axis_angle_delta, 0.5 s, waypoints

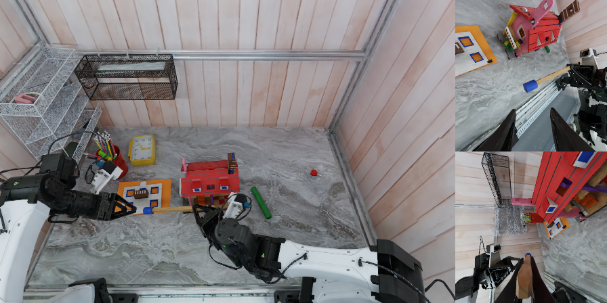R 197 16 236, 75 62 -24, -15 -19 -97, 9. L 189 207 257, 20 -68 -70, -33 -72 61, 52. Camera -124 -62 877, 64 -1 -77, -1 -100 0

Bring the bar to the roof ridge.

right position: 0.0 0.0 0.2; rotation: 0.40 -0.88 -0.26 0.5; gripper: 0.0
left position: 0.1 -0.1 -0.6; rotation: -0.45 0.59 0.67 41.2; gripper: 5.2
